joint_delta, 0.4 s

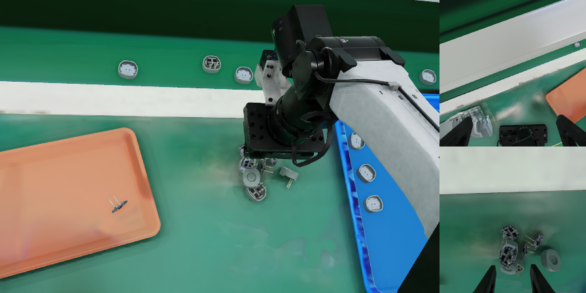R joints 25 108 78 -61 -1 6, 304 -164 55, -3 1 -100, 32 -95 -2, 40. L joints 22 62 90 -92 11 20, 189 353 302, 47 -1 -88, 0 -100 1, 94. Camera 0 1 705, 40 -15 -90, 25 -93 26

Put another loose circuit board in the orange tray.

R503491502493506498499 L500500500500500500501
